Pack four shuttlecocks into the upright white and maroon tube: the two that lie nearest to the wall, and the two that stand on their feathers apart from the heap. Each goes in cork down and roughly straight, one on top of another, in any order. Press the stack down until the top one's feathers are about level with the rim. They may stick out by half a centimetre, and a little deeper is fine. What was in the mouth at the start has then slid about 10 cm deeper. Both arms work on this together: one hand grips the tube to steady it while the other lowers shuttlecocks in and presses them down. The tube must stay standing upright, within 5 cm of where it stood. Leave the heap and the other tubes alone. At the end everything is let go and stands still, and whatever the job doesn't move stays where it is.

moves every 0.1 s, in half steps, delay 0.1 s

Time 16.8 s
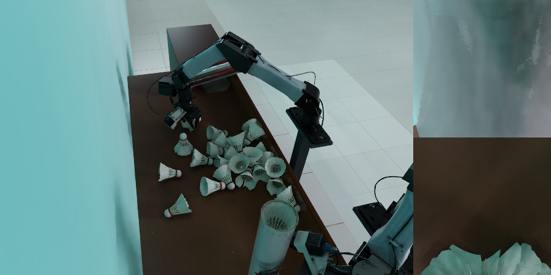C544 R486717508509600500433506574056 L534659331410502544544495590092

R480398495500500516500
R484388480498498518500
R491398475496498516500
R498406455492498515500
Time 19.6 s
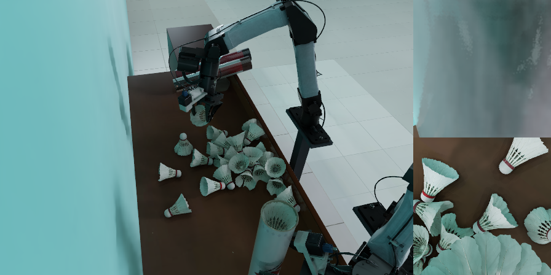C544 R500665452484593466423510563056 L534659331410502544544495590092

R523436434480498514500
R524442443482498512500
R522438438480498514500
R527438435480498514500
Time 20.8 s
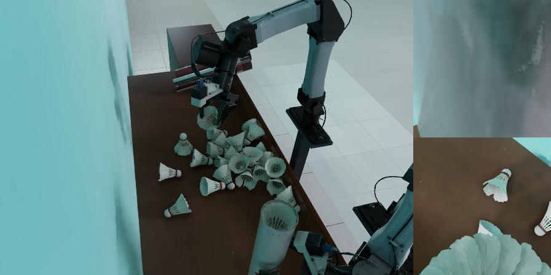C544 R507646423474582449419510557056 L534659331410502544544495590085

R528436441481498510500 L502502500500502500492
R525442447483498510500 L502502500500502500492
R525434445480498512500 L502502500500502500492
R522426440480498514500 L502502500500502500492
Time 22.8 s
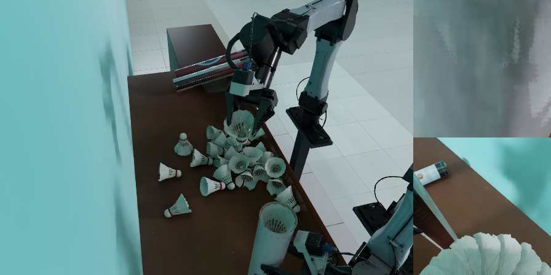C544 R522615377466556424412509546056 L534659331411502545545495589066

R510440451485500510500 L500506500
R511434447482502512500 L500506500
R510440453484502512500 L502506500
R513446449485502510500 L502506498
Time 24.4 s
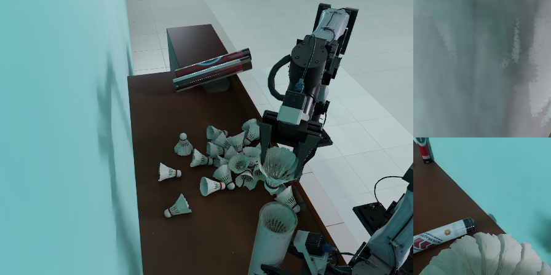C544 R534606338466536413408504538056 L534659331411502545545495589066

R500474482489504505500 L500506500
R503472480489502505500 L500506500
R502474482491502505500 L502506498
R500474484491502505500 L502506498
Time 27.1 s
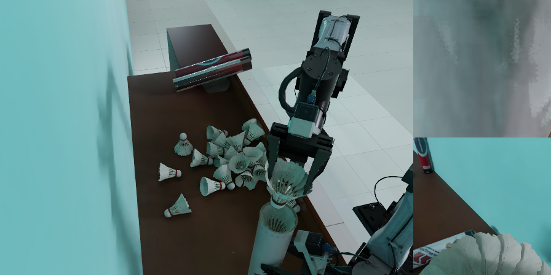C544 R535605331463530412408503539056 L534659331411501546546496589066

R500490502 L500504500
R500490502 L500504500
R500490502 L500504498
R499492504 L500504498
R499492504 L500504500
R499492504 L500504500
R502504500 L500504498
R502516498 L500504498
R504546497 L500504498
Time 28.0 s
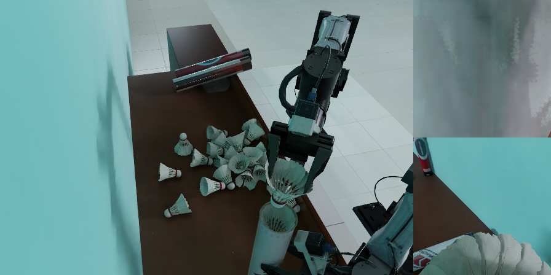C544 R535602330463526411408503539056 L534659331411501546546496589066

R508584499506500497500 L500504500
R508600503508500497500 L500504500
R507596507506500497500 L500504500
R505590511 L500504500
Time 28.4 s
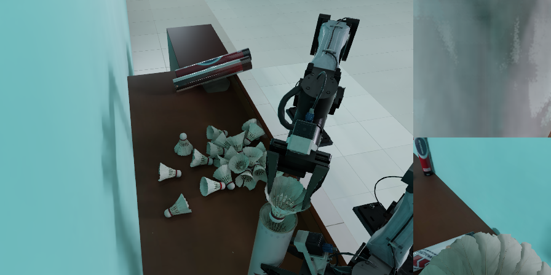C544 R535615328463527411408503539056 L534659331411501546546496589066

R504584513506500497500 L500504500
R504564513506500499500 L500504500
R504556513 L502504498
R503556510 L502504498
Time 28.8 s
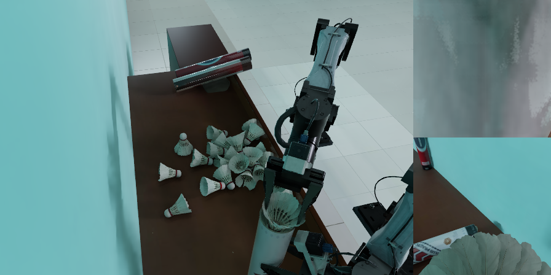C544 R536624328463526411408504539056 L534659331411501546546496589066

R503558510506500497500
R503556510506500497500 L502504502
R502562512510500497500 L502504502
R502562512513500496500
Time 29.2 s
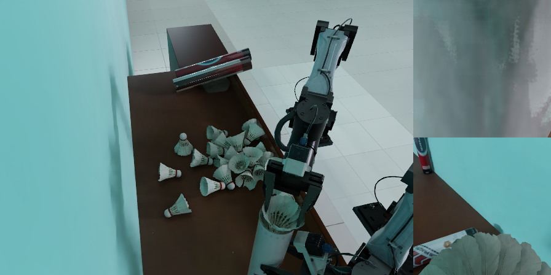C544 R536625328463523410408504539056 L534659331411501546545496589066

R502568512513500494500
R502574512515500494500
R502580512515500494500
R502584512515500494500
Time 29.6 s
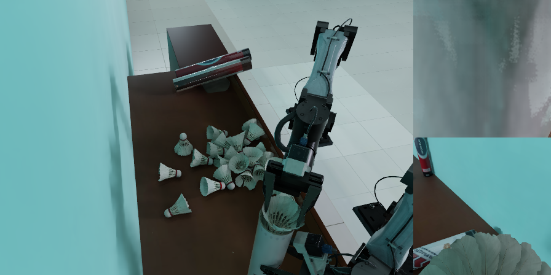C544 R536625328463521410408504539056 L534660331411502545545495589066

R502584512517500494500
R502584512519500492500
R502584512519500492500 L501498504
R502584512519500492500 L501498504
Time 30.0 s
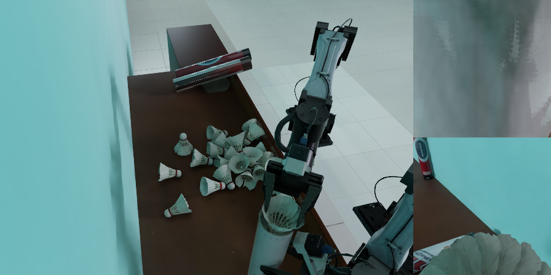C544 R535625328463520409408504539056 L534660331411502545545495589066

R502584512519500492500
R502584512521500493500
R502584512521500493500
R502584512519500492500
R502584512519500492500
R502554512521500493526 L502500500500500500504
R502524512521500493526 L502500500
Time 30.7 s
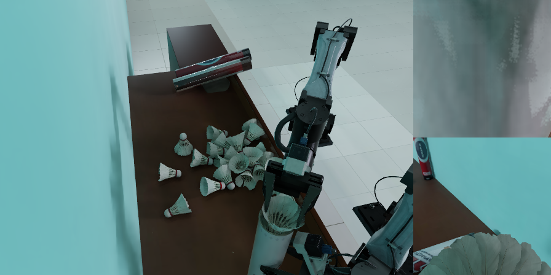C544 R536625328463520409408504539068 L534660331411502545545495589066

R500488512517500494514 L502498502
R499468508506500497500
R498422502
R497410506
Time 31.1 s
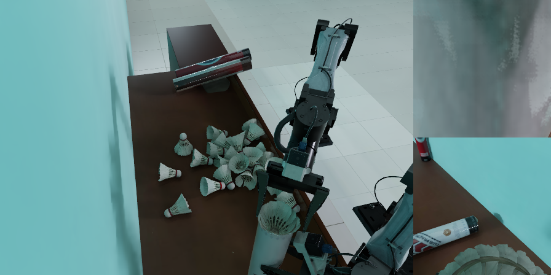C544 R536625329464531412408503539081 L534660331411502545545496589066

R499428506
R502448514494500501500
R505476523
R514480544
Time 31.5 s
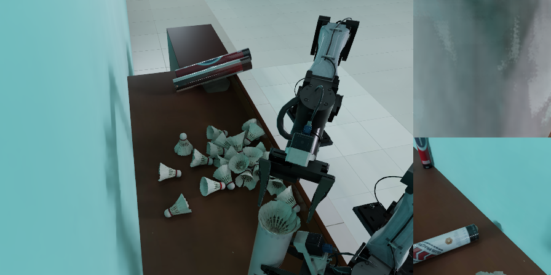C544 R536618328464529412408504539081 L534660331411502545545496589066

R524476564
R528476580
R527478588500502500500
R513496586502504496500
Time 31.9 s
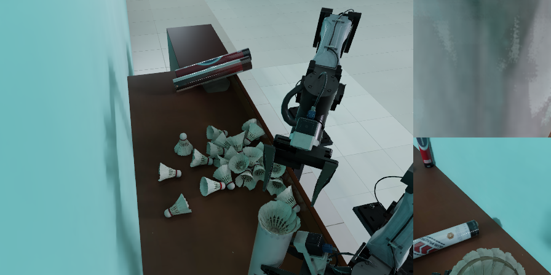C544 R539615337464529412408504539081 L534660331411502545545496589066

R498512582505508495500
R478538576509512489500
R460554576512516485500
R452562573514518484500
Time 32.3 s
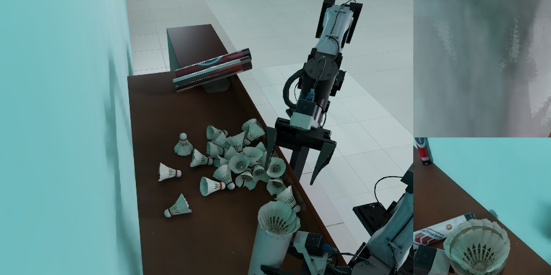C544 R538617348461533414410506544081 L534660331411502545545496589066

R452562573512518483500
R454558573512516483500
R456556573510516483500
R459554571510516483500
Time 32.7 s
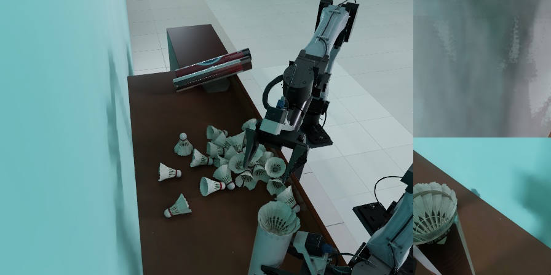C544 R531625357455541421415509552081 L534660331411502545545496589066

R461556570510516483500
R463558570510514483500
R463558572510514483500
R465558572510514481500
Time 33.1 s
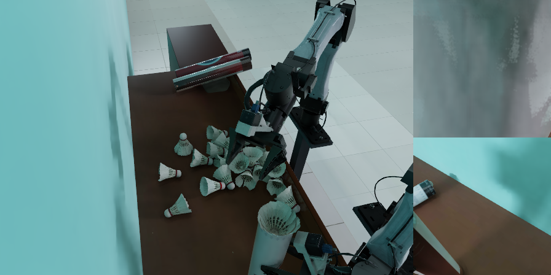C544 R522634368450550429423512563081 L534660331411502545545495589066

R465558570510514481500
R465560568510514481500
R465568566512514481500
R465576566513514479500
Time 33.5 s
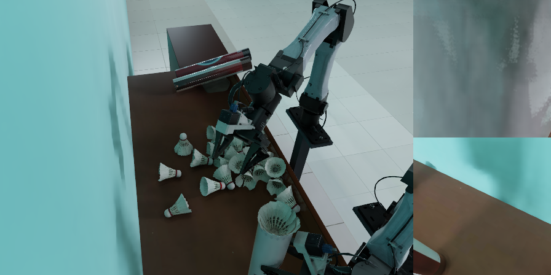C544 R515639377447556436430514570081 L534660331411502545545495589066

R465584566515514478500
R465594568515514476500
R467594566515514476500
R467592566515514476500
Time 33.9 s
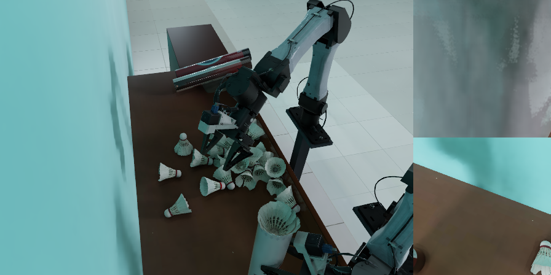C544 R507647387446563445438515577081 L534660331411502545545495589066

R469590567515514476500
R468584564515514476496
R466578564513514477500
R460568559510514481500
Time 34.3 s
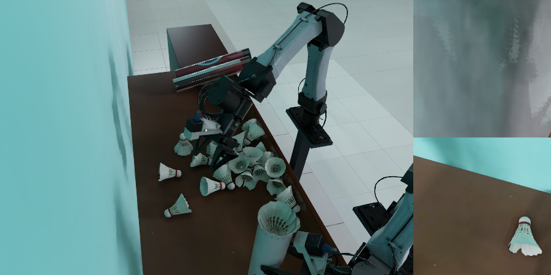C544 R501660397449574456448514584078 L534660331411502545545495589066

R456558557508514483500
R456554557508514483500
R458556557510514483500
R458558557510514483500
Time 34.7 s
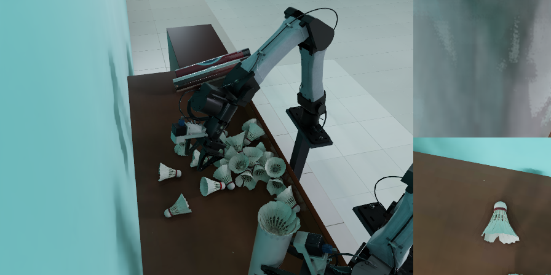C544 R495667405451579464456513589078 L534660331411502545545495589066

R458558559510514483500
R458558561510516483500
R458558563510516483500
R458560563512516485500
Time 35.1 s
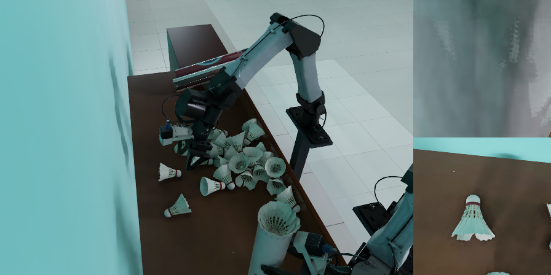C544 R488675413455585472465512593078 L534660331411502545545495589066

R455560565512516485500
R457560567514516484500
R457560567514516484500
R474542549509510489500
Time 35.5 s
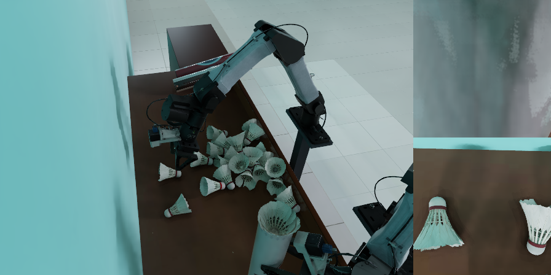C544 R479685422461590482476509597078 L534660331411502545545495589066

R476540545507510489500
R478538544507510489500
R474540545509510489500
R489536539507508491500
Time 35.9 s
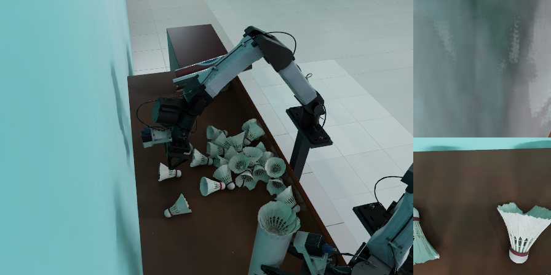C544 R474689427463592487481506598078 L534660331411502545545495589066

R491532535507508491500
R492526531505506493500
R490528531505508493500
R494528531505508491500
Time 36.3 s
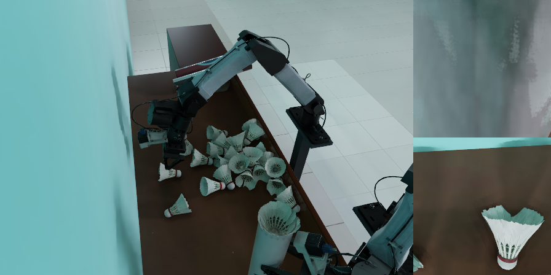C544 R472692430465593490484504599078 L534660331411502545545495589066

R496528530505506491500
R499524526503506492500
R499524526503506492500
R498524528503506492500
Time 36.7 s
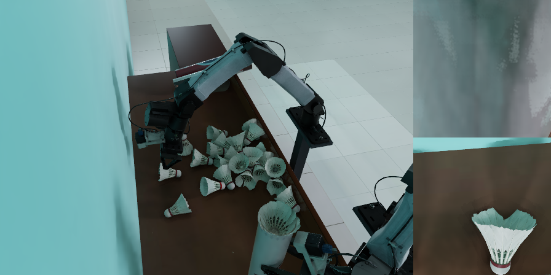C544 R471693432466594492486504599078 L534660331411502545545495589066

R499524526505506493500
R503522525503504492500
R505518521503504492500
R506516519503502494500
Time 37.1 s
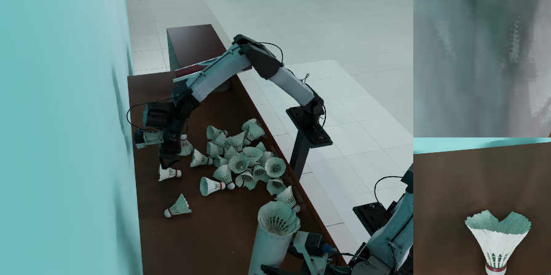C544 R470694433467594493487503599078 L534660331411502545545495589066

R506516517503502494500
R506518517503502494500
R506518517503502494500
R506518517501502494500
R506516517501502494500
R506516517501502494500
R506516515
R506516515501502494500
R506516515
R508516515501502494500
R508518515501502494500
R508516513
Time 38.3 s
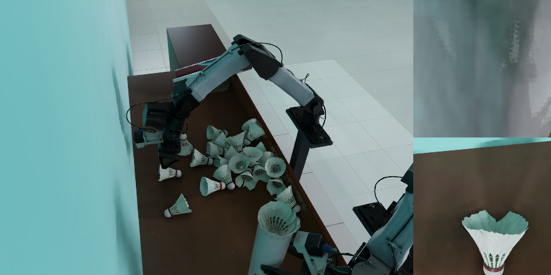C544 R469695434467594494488502599078 L534660331411502545545495589066

R509514509
R509514509
R509514509
R509514509
R509514509
R509514509
R507512507
R507512507
R507512507
R507510507
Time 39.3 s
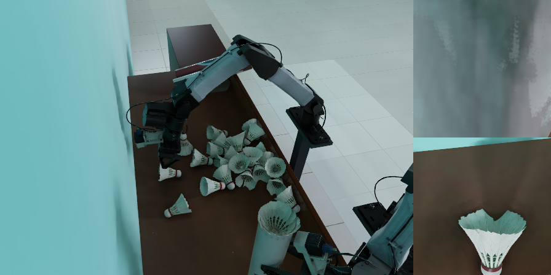C544 R470695434468595494488502599078 L534660331411502545545495589066

R507508507
R507508507
R505520507
R505534507
R503558510
R502578512
R508592515501500494500
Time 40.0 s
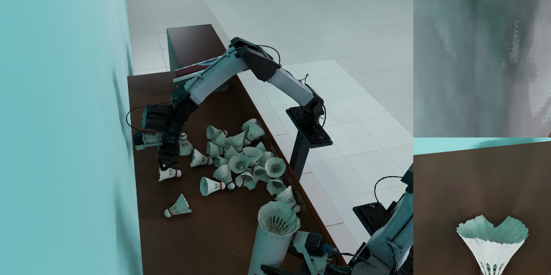C544 R468699434466594494489503599078 L534660331411502545545495589066

R514598516503498492500
R518592514503498490500
R521584513503498490500
R517564510501498492500
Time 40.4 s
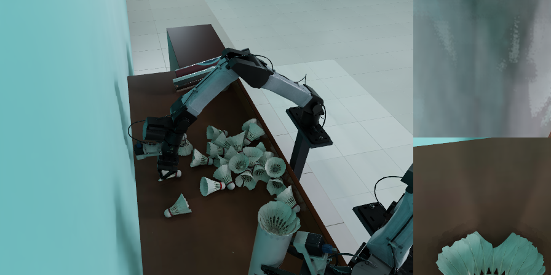C544 R467713435468594494490502599078 L534660331411502545545495589066

R515544510
R511526507501498496495
R511516507500496498495
R511514505500496498492
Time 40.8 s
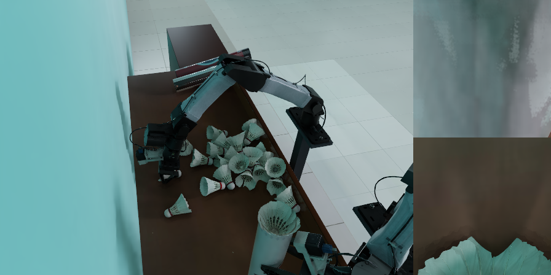C544 R467717436468594495490502599074 L534660331411502545545495589066

R515516506501496496492
R517516506501496494492
R517518508501496494492
R517518508501496494492
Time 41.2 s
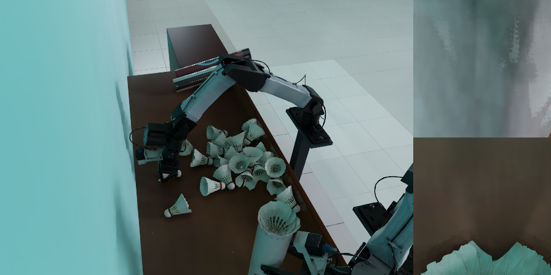C544 R467717435467594494490502599061 L534660331411502545545495589066

R517516506501496494492
R517516506501496494492
R517516506501496494492
R517516506501496494495
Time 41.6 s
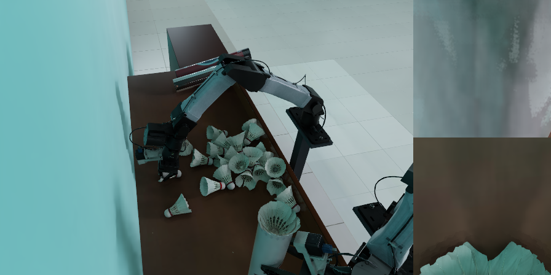C544 R467717436467594494490502599055 L534660331411502545545495589066

R517516506501496494495
R517504506501498494506
R517492506
R520460503501498496500
